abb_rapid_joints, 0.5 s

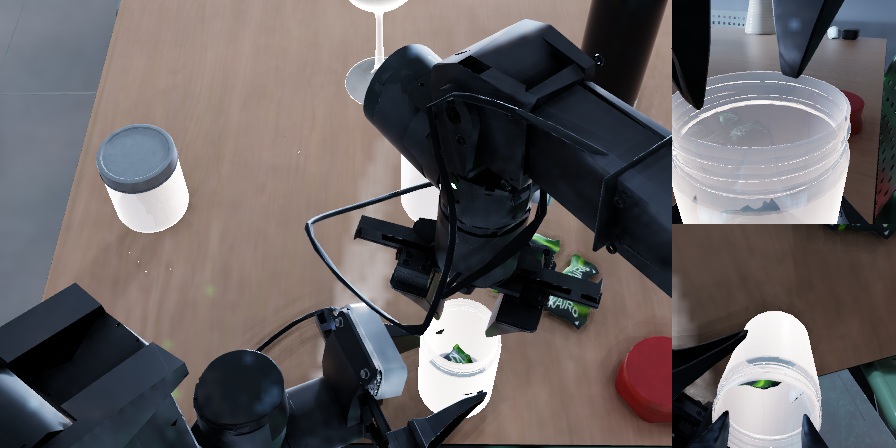R joints 37 124 118 -82 0 57, 340 -50 114, 1 1 -100, -34 -94 -1, 35. L joints -37 130 43 86 29 3, 334 -41 43, 43 -90 -3, -90 -43 -2, 63. Camera -1 5 705, 58 6 -81, 4 -100 -5
T_ROB_R: MoveAbsJ [36.7,124.0,118.0,-81.9,0.4,56.7], vmax, fine, tool0;
T_ROB_R: g_MoveTo 35.1;
T_ROB_L: MoveAbsJ [-36.6,130.4,42.7,85.8,29.3,3.3], vmax, fine, tool0;
T_ROB_L: g_MoveTo 62.7;

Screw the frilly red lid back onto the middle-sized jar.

T_ROB_R: MoveAbsJ [33.4,120.2,115.7,-83.6,0.2,53.3], vmax, fine, tool0;
T_ROB_R: g_MoveTo 46.5;
T_ROB_L: MoveAbsJ [-36.6,129.9,42.5,84.3,29.0,3.2], vmax, fine, tool0;
T_ROB_L: g_MoveTo 22.5;
